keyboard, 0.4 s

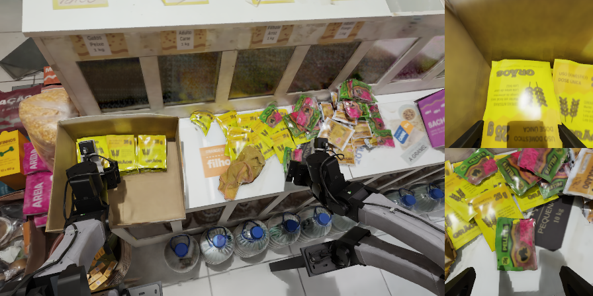R 341 742 333, 1 69 72, 100 3 -5, 92. L -281 727 300, -32 52 79, 95 12 30, 74. Camera 815, 10 89 45, 99 -11 0

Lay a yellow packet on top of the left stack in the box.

R> a2 r2 w2 i1 j1 L> a1 x2
